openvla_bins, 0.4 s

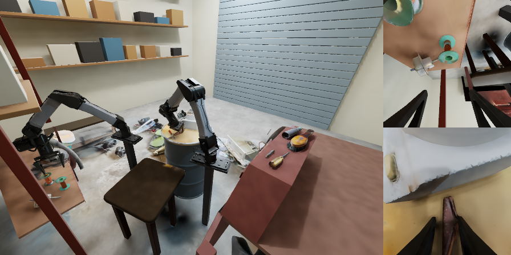R -87 21 1145, 30 55 78, 80 30 -51, 42. L -763 229 868, 33 94 9, 77 -33 55, 80. Camera 592, 0 -87 -49

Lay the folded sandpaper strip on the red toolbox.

125 117 119 129 128 128 0 128 128 128 128 128 128 224
